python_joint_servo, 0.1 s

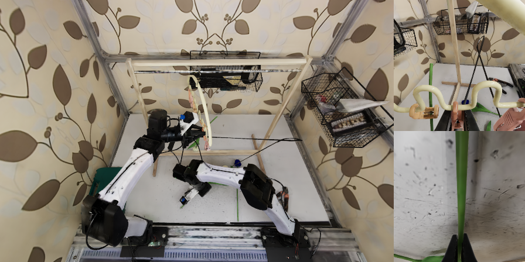R joints 65 132 104 -70 13 -67, 212 51 24, 16 -20 -97, 74 67 -2, 4. L joints -19 77 68 -8 56 19, 315 57 349, 25 -95 -17, -97 -24 -9, 15. Camera -131 76 900, 63 1 -77, 1 -100 0
right.servo_j([1.134, 2.299, 1.821, -1.219, 0.229, -1.161])
right.gripper.move(0.004)
left.servo_j([-0.325, 1.350, 1.194, -0.139, 0.972, 0.338])
left.gripper.move(0.015)

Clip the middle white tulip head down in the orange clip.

right.servo_j([1.142, 2.240, 1.857, -1.299, 0.226, -1.144])
right.gripper.move(0.000)
left.gripper.move(0.009)
